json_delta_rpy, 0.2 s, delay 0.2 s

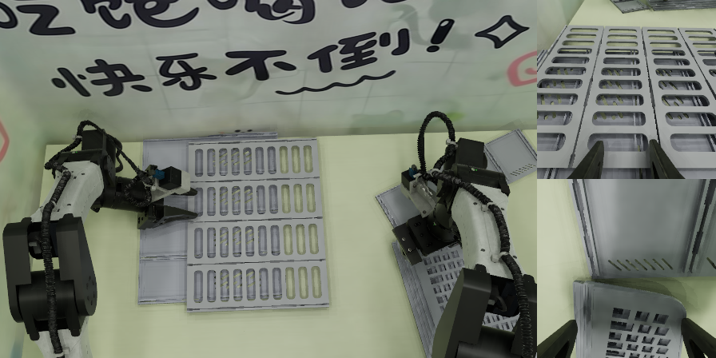R 318 -320 33, -5 1 -100, 35 -93 -3, 94. L 415 102 26, -3 -88 -48, -100 1 3, 41. Camera 56 -22 1050, 36 -2 -93, -5 -100 0

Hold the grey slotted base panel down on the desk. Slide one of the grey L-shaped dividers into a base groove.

{"right": {"position": {"x": -0.9, "y": -0.5, "z": 0.1}}, "left": {"position": {"x": -0.3, "y": -0.8, "z": -1.3}, "rotation": {"roll": 0.1, "pitch": 0.1, "yaw": -0.2}}}
